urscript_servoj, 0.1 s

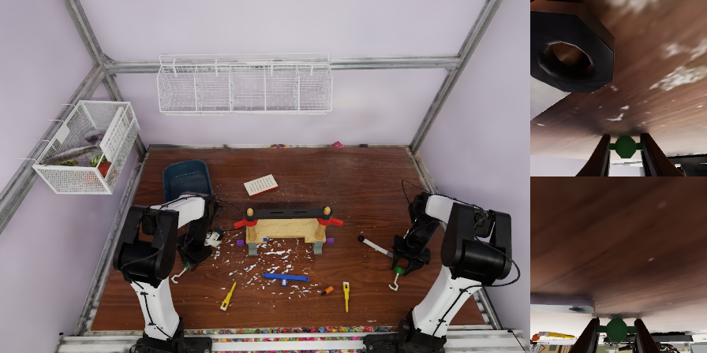R joints -17 108 63 -69 -6 12, 212 -353 16, -37 21 -90, -50 -86 1, 29. L joints -11 108 64 -66 -14 29, 236 296 14, -31 30 -90, -69 -72 0, 29. Camera -121 63 886, 63 -1 -78, -1 -100 0
servoj([-0.2916, 1.8812, 1.0939, -1.2078, -0.1076, 0.2042]) # right
rq_move(171) # right
servoj([-0.1989, 1.8900, 1.1096, -1.1598, -0.2445, 0.5111]) # left
rq_move(171) # left

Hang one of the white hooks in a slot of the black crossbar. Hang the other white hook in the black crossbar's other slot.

servoj([-0.2891, 1.8521, 1.1168, -1.2572, -0.1079, 0.2044]) # right
rq_move(208) # right
servoj([-0.1987, 1.8628, 1.1358, -1.2114, -0.2441, 0.5113]) # left
rq_move(209) # left
